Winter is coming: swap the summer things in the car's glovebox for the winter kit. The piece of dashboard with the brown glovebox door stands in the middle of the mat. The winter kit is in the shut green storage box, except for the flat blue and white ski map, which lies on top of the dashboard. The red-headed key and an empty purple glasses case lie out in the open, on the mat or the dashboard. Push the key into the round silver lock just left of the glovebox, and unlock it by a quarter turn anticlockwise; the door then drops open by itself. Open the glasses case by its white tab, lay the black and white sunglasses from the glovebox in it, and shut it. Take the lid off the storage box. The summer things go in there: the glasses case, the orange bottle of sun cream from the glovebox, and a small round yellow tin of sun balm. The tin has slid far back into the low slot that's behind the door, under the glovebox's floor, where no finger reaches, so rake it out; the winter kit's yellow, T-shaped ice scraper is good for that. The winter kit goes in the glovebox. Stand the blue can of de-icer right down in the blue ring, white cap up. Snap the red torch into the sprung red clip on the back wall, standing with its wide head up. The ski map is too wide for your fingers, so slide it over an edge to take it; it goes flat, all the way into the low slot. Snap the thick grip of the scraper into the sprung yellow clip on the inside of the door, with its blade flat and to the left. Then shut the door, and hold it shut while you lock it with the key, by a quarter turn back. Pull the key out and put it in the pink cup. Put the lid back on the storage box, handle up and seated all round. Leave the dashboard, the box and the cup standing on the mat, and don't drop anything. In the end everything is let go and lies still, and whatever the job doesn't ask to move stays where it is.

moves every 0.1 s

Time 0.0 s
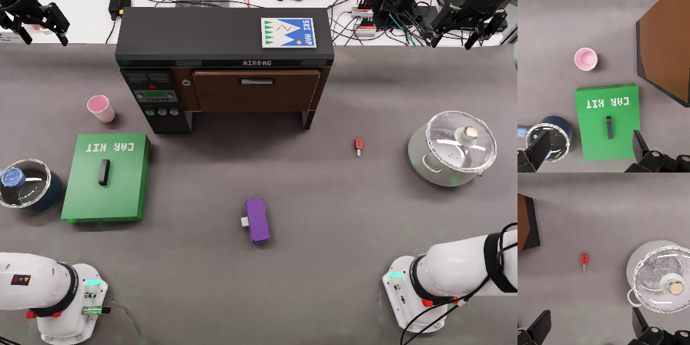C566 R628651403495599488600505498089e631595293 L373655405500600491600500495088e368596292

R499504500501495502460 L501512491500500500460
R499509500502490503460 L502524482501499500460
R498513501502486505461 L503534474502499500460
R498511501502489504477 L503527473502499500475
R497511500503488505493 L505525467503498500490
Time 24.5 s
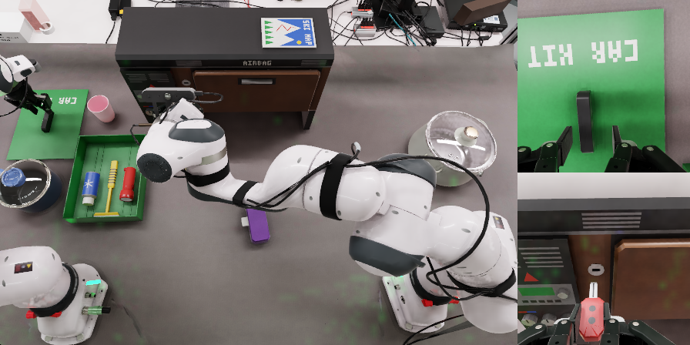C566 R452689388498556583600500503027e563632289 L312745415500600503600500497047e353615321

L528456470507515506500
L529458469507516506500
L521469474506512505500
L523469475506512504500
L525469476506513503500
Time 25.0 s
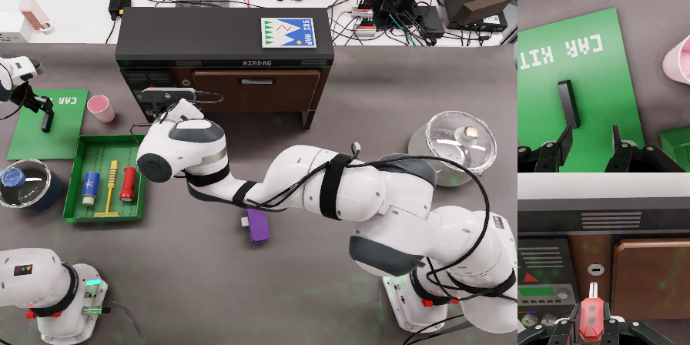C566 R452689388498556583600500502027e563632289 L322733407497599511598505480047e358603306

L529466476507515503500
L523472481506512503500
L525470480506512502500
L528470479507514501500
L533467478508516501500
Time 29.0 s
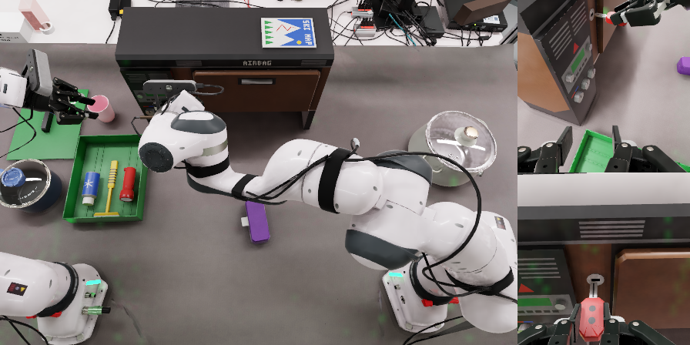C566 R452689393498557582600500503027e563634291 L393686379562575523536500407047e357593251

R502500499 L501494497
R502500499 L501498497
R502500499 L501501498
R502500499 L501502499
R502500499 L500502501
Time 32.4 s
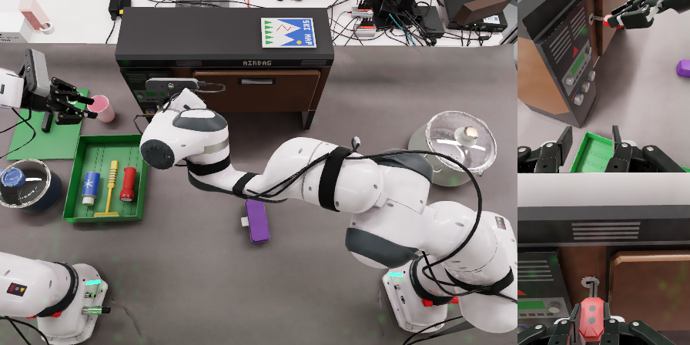C566 R453690394499557582600499502027e563634292 L393685378562574524536500407047e357593250

R495501514
R494501513
R494501516
R494501519
R494501519
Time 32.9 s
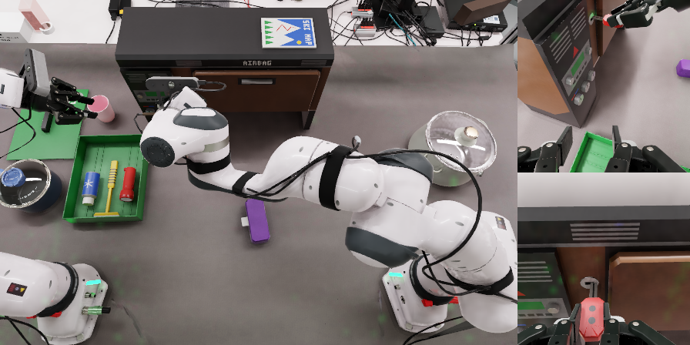C566 R454689395499558582600499502027e563634292 L393685378562574524536500407047e357593250

R494501521
R494501523
R494501525
R494501527
R500500500500500500490
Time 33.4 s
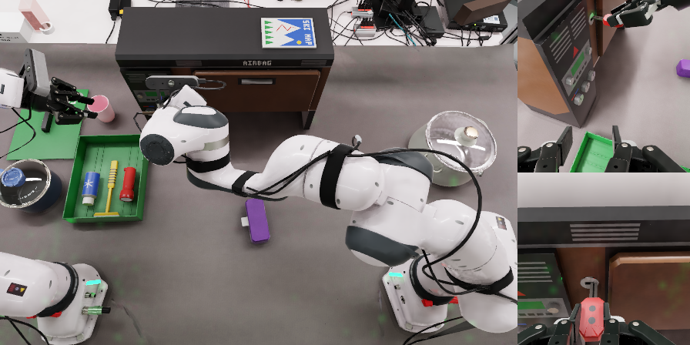C566 R454689395499559581600499502027e563634293 L393685378562574524536500407047e357593250

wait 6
R499500501
R498500501502500501490
R497500501503500501490
R497500501504500501490
R496500501504500502490
R496500502503500502490
R495500502503500502490
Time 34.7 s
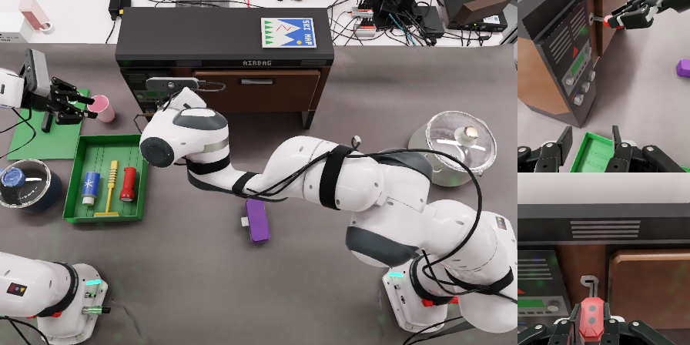C566 R454690394499558581600499502027e563634292 L393685378562574524536500407047e357593250

R495499504503500502490
R494499504503500502490
R494499505503500502490
R493499505503499502490
R493499505503499502490
R493499505503500502490
R493499505503500502490
R493499505503500502490
R493500505
R493501504
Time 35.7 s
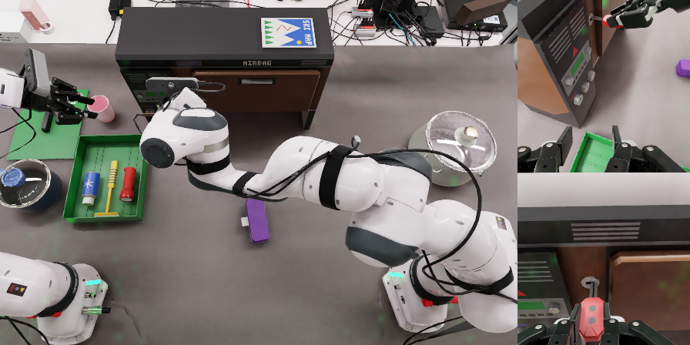C566 R453689394499557582600499502027e563634292 L393685378562574524536500407047e357593250

R494501504
R496500503
R497499503
R499499501
hold
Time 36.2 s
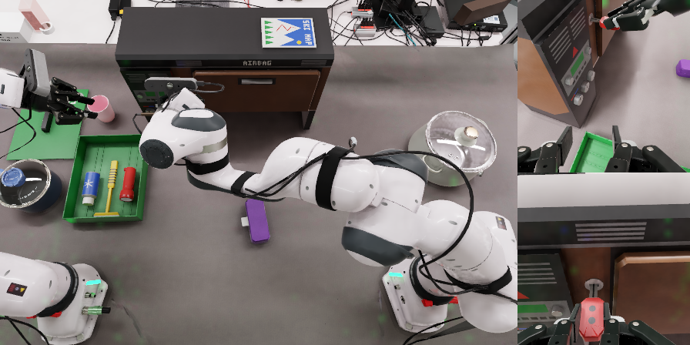C566 R452690396498556583600500502027e562636293 L393685378562574524536500407047e357593250

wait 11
R500499502
R500499505
R500499508
R500499511
R500499513
R500499516
R500499518
R501499520
R501499520
R501499520
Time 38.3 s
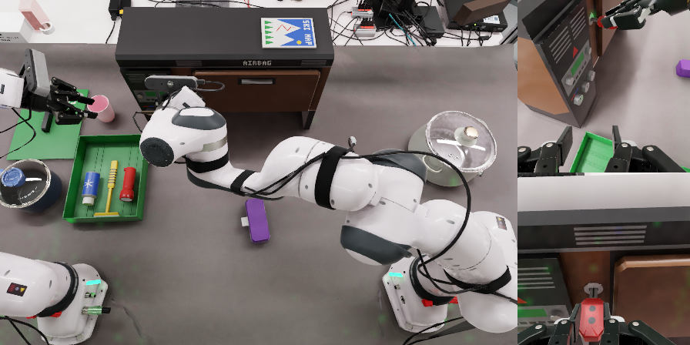C566 R452690397498555583600501501027e562637294 L393685378562574524536500407047e357593250

R501500517
R501500515
R501500513
R501500512
R501500512
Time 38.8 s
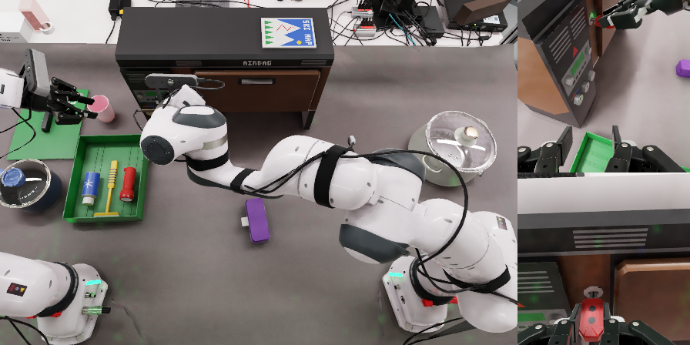C566 R452690399498555584600501501027e562638294 L393685378562574524536500407047e357593250

R501500511
R501500508
R501500504
hold
hold
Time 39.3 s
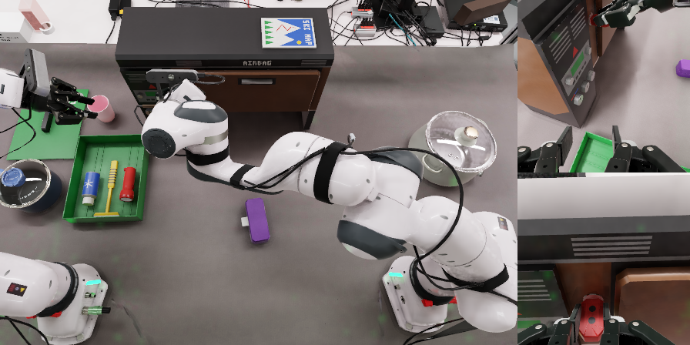C566 R452690401498556583600501502027e562639296 L393685378562574524536500407047e357593250

hold
hold
R501500499500500499514 L500500500500500500492
R501500499500500499514 L500500500500500500492
R501500499500500500514 L500500500500500500493
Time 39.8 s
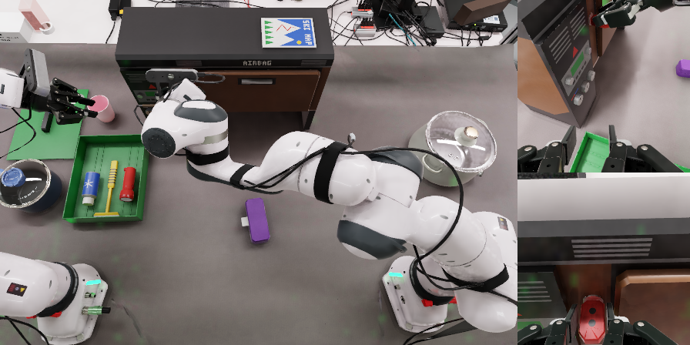C566 R452689402498556583600500502038e562639296 L393685378562574524536500407039e357593250

R501502499499500500506
R501505497
R501506496
R501506496
R501506496
R501506496
R501504497
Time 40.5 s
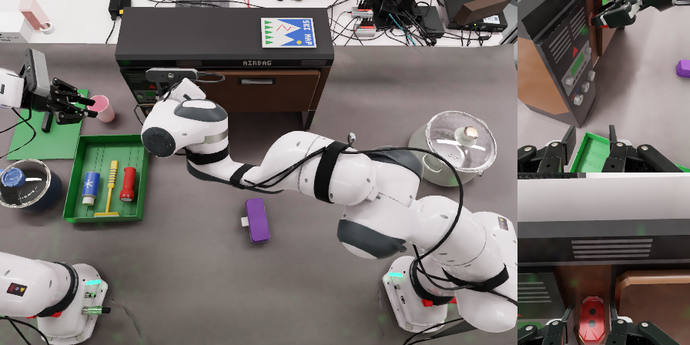C566 R452689402498556583600500502041e562639296 L393685378562574524536500407040e357593250

R501502498
R502494497
R503488496
R504482495
R506477493
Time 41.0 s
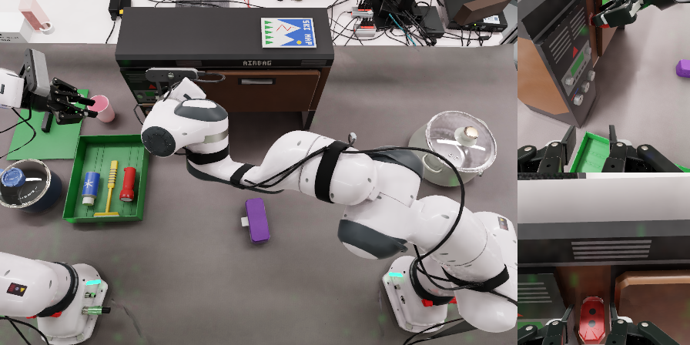C566 R452689402498556583600500502041e562639296 L393685378562574524536500407040e357593250

R509476480
R511477467
R514487455499502499500
R517496449499504500500
R517501457500505500500
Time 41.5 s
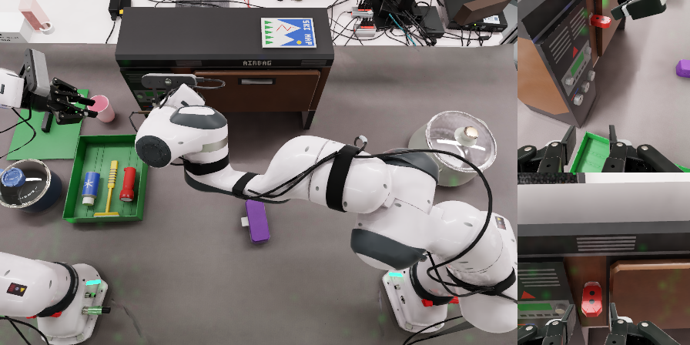C566 R453684390499558581600500501041e564631291 L393685378562574524536500407040e357593250

R518511462499506501500
R518517467499508502500
R518523467499509502500
R514515476500507502500
R513515475500507502500
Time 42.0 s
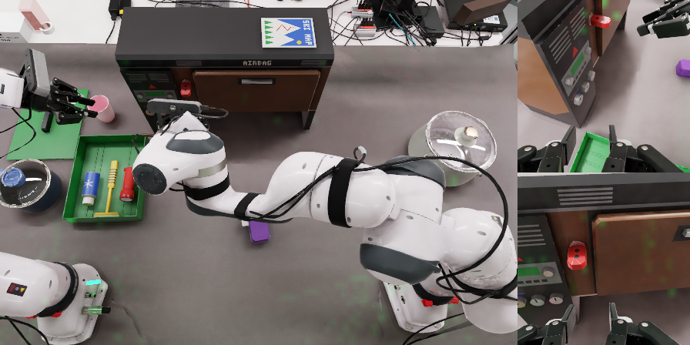C566 R458693377506561579600499493041e565628285 L393685378562574524536500407040e357593250

R514516473499508503500
R516520468499509503500
R513514474499508503500
R513515472498508503500
R513517470498509503500
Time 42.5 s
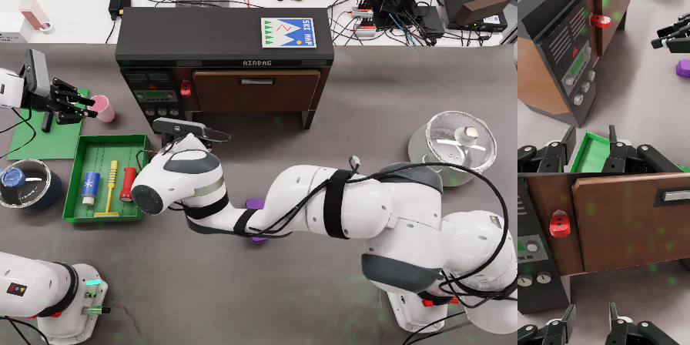C566 R461702367512563576599500484041e564628282 L393685378562574524536500407040e357593250

R515521467497510504500
R512515475498508503500
R511517474499508503500 L514504502497495501500
R512519472498509503500 L528508505495490502500
R513524468498510504500 L539513508494486503500
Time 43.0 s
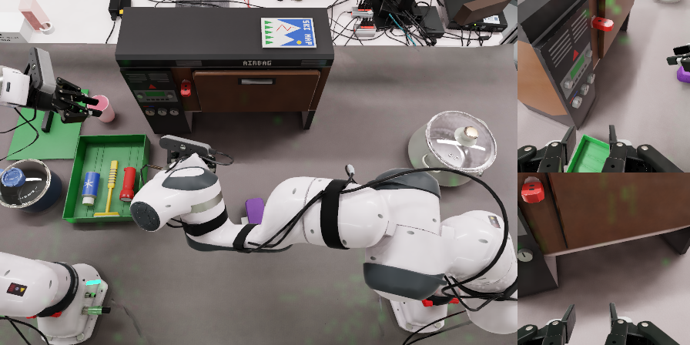C566 R465710356518567572597500475041e564628279 L397685379561575525541497409040e358593250

R509517476499508503500 L531514506496489503500
R509519475499508503500 L530516505497489503500
R509521474499509503500 L528516506497487502500
R510526470498511503500 L532516506497484503500
R507520477500509503500 L525513504498488503500
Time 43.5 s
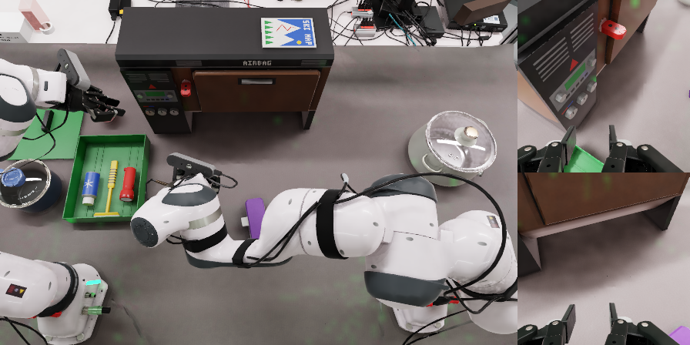C566 R469719345524571567594500466041e563628277 L410689381555578529555493417040e362592253

R506521476500509503500 L525511503500487503500
R507523474499509503500 L523509503501485502500
R509527470498511503500 L526509503501483503500
R506520478500508503500 L520508500501488502500
R506521477500509503500 L519506501502487502500
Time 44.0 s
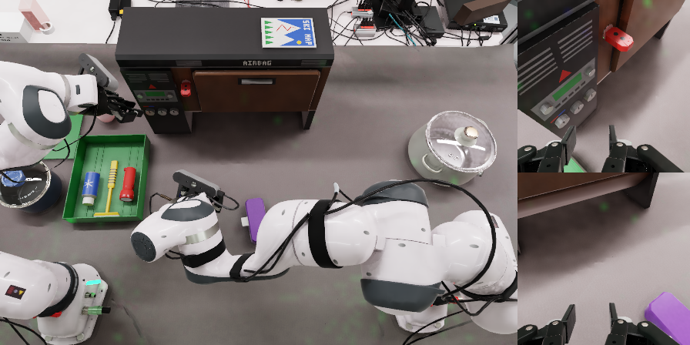C566 R472728334529573561590500457041e561631275 L420691382547580537569493427040e365592254

R507523475499510503500 L518505503503486502500
R509527470499511503500 L520504503503483503500
R506519478500508502500 L516504501503488503500
R506521477500509502500 L513502502503488503500
R507523475499510503500 L510501505503486504500
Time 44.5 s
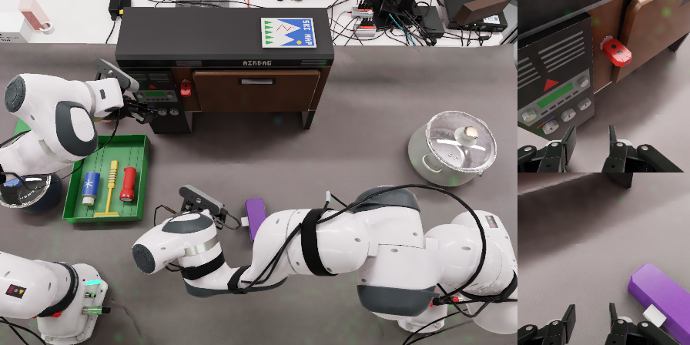C566 R475737324534576555586499449041e559634273 L429692382539580545580494441040e370592255

R508527470499511503500 L511499507503484504500
R506520479500509503500 L508499506503488504500
R506524480500508502500 L511496507503487503500
R506528480500508502500 L513492510503484503500
R505528482500508502500 L514489511503484503500
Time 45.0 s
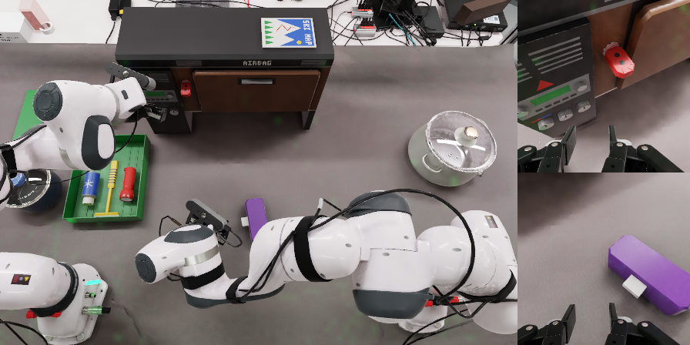C566 R477746315538578549581498442041e558636272 L435693383529581550589496456040e378592254

R503534488501506502500 L520483513502482503500
R499539495502504502500 L522478514501479504500
R496530500502503503500 L522473515498478505500
R493519502502502503500 L518470515498479506500
R491508503502502504500 L512470514498482507500
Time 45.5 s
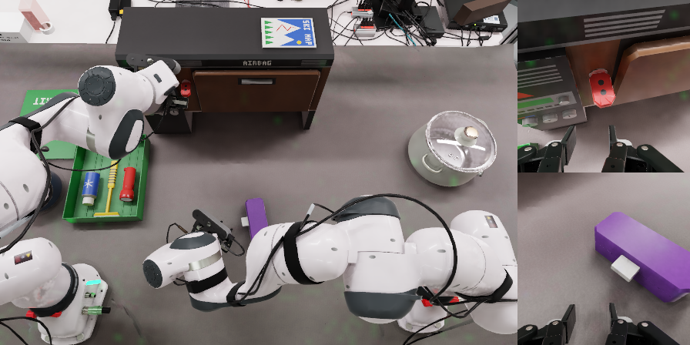C566 R481758311540578547579496439041e555642272 L448688387515585551598494482040e392596254

R490500503502502504500 L506473513499486507500
R491499503502502504500e498503495 L502477512500489507500
R492499503502502503500 L500481511500491506500
R494500503502502503500 L498483510501492506500
R495501502 L497484509501493506500
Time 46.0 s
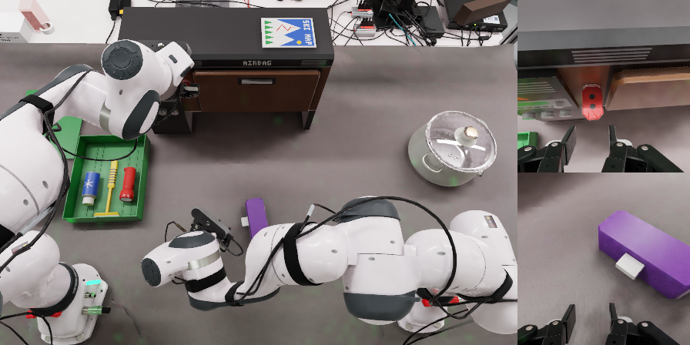C566 R479757312539579547578499438041e555642271 L453683390507588546600495495040e398598255

R497502501 L497485508502494506500
R499502500 L497486508502495506500
L497486508502495506500
L496487508502496506500
L494489507503497506500
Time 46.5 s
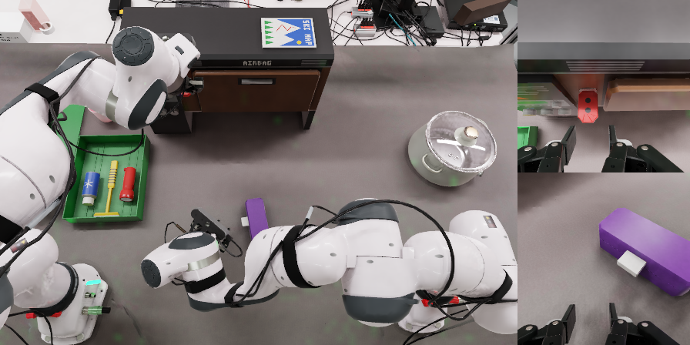C566 R478758312539579548578500437041e555643271 L455681391504590543600496500040e400598258

L493491506504498506500
L492492505504499505500
L491493504504499505500
L491492504504499505500
L492493504504499505500
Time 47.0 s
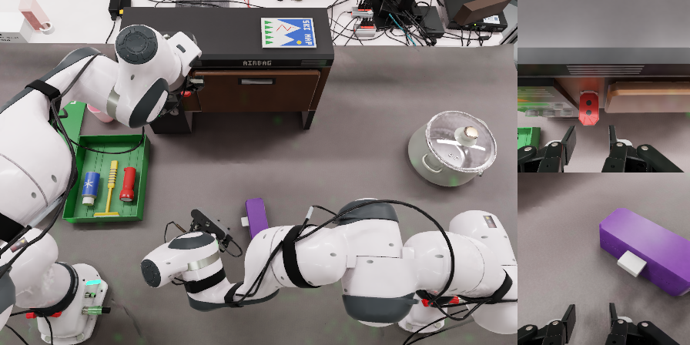C566 R478758312539579548578500437041e555643271 L455681392502590544600497501040e401599258

L493493503503499504500
L494495502503499503500
L495497501
L497499500
L498501499
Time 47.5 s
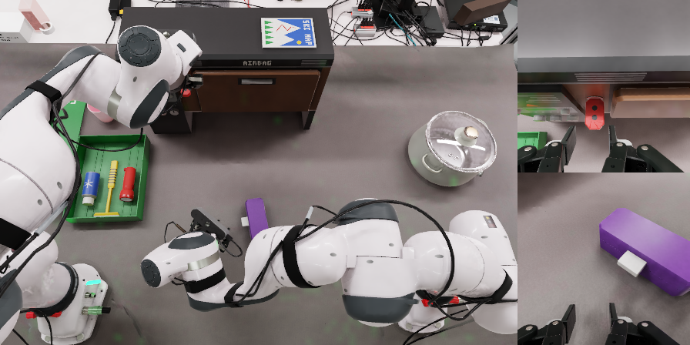C566 R478758312539579548578500437041e555643271 L453678393498588547600501502040e403600256

L499502499
L500503499
L500503499
L501503499
L501502499
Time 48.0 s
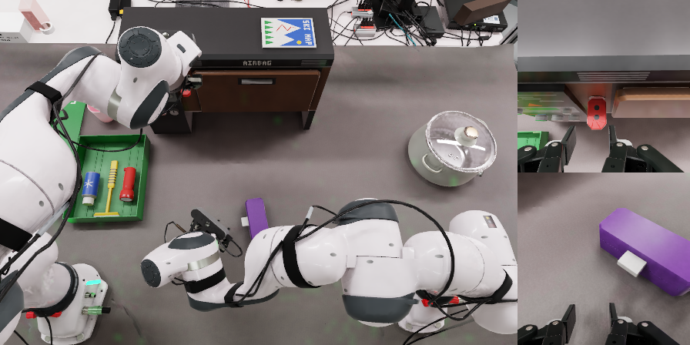C566 R478758312539579548578500437041e555643271 L453679393498588547600501502040e403600256

L502501499
L503501499
L503500499
L503500499
L503500499
L502501500
L502501500
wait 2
R506503501500499499467
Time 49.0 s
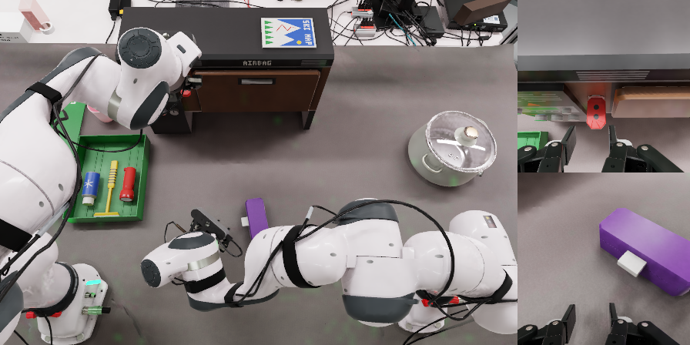C566 R478758312539579548578500437040e555643271 L453679393498588547600501502040e403600256

R512506502500499499467
R518507504500499499469
R522506507500499500485
R521503508
R520499507
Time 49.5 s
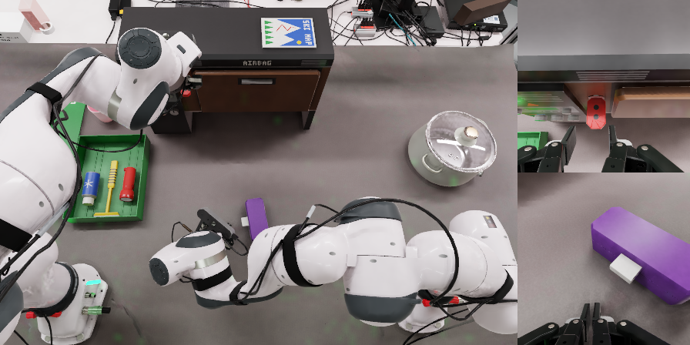C566 R483761313539579547578498438008e556641271 L453679393498588547600501502040e403600256

R519497505
R518497505
R518497505
R517497506
R518497506
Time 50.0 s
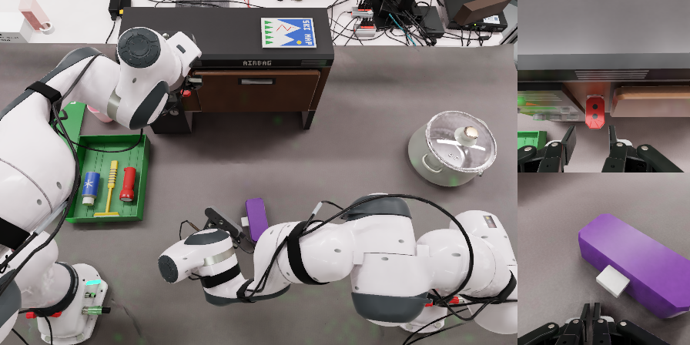C566 R488761313540579547578498438008e558637271 L453679393499588547600500502040e402600256

R517497507
R518497507
R518498507
R514496507503499501500
R509495506503499501500
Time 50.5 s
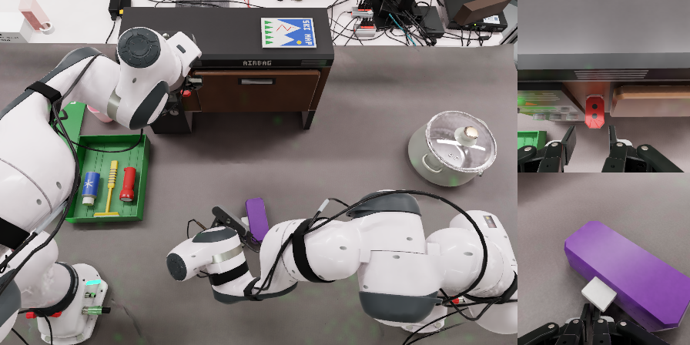C566 R493761314540579546578497437008e560633271 L453679392499588547600500502040e402599256

R508490507503499501500
R508485507503499502500
R509477507503499502500
R509470507503499502500
R511467508503499501500
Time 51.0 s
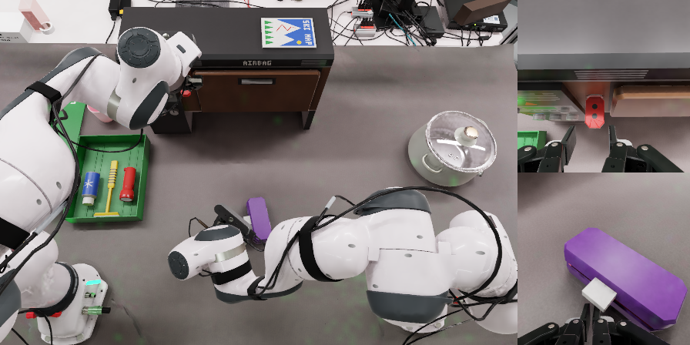C566 R495757314540580545577498437008e562629271 L453679392499588547600500502040e402599256

R514466508503498501500
R519466509503498500500 L500505505
R523467510503498499500 L500510509
R526470510503498499500 L500516514
R528473511503498499500 L499521517
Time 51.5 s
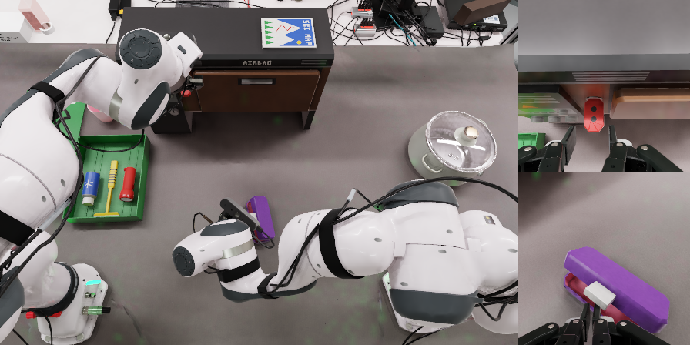C566 R500747314539580545577498436008e569620272 L453681394499588547600500502040e403600258

R531477512503497499500 L499521516
R534480512503497499500 L499519514
R526485511503497500500 L500512509
R523489510503497501500 L501510507
R520492509503497501500 L501508506
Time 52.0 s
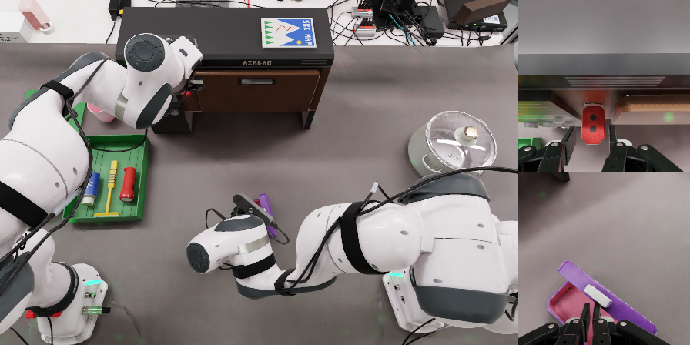C566 R509742316541579546577497436008e575614272 L453687397499588547600500502040e405600262

R519493509503498501500 L501509505
R514494508503498502500 L500507505
R511496508503498502500 L500506504
R510497508503498502500 L499506504
R510497508503498502500 L499506504
